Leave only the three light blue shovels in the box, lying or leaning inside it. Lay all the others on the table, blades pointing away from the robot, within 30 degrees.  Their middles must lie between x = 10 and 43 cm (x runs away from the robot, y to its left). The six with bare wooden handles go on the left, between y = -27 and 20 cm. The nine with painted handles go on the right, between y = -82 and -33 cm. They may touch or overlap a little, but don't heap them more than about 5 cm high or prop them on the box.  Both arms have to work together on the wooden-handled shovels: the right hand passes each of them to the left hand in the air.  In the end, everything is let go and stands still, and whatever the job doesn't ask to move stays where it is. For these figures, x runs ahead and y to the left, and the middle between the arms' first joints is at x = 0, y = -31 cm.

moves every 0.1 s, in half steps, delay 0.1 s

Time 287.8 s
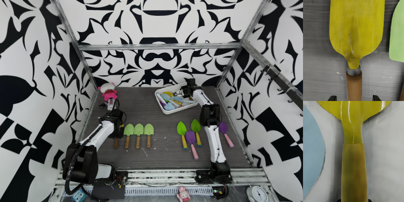C551 R564718449474576560477435572024 L440707340486598513599514501038

R574402513519500454490 L536410486491504451500
R600386517520502447490 L545412489493506446500
R598370504518502457490 L552422490493508446500
R591356492517502469490 L557430490494510448500
R566374490513500481490 L544452491494508463500
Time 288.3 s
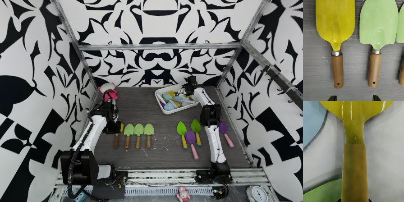C551 R573712450491577563462439569024 L444693340513599509599487503038

R547366488515498489490 L541460493495508469500
R527352481517498494490 L545462498497506469500
R520334471518498496490 L552456503498506461500
R514344478519498498490 L542462505501504469500
R513342481521498502490 L541464504500502471500
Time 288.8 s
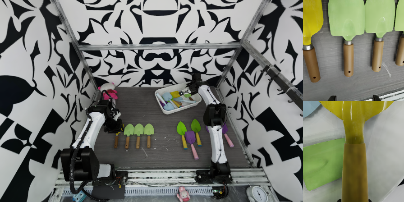C551 R580703446497579561459443571024 L451688339532595504595468501038

R510374489521498502490 L557462501499504463500
R509402491516498502490 L570460504498504457500
R506420495513496501490 L565462504500504461500
R506426499513496501490 L563466505501502467500
R505424502516496502490 L559468504501502473500
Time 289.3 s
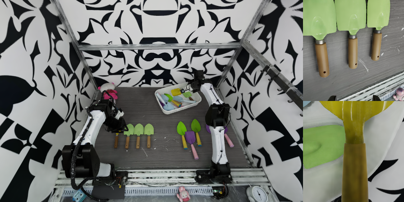C551 R580695444497578563458442570024 L459686339549587500587451502038

R506420504516498502490 L554472504502500475500
R506420504516498502490 L547476507502498479500
R506420504516498502490 L540478506503498481500
R507420506518498501490 L537482505502500484500
R506418508519498503490 L532484503502500484500
